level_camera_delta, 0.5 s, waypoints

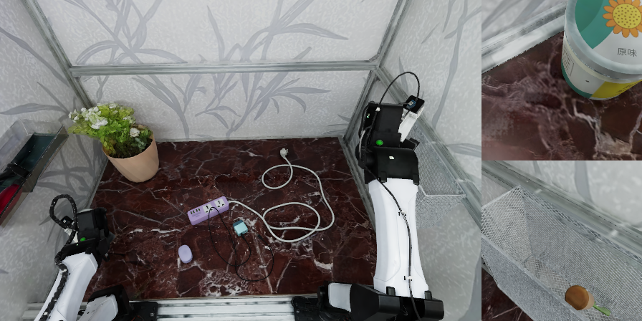R 388 463 461, 70 40 59, 65 -3 -76, 54. L -495 799 340, -56 74 37, 51 -5 86, 13. Camera 896, -1 76 65, 100 1 0

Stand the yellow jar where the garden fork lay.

R498498498501499500501 L486474528493545499578
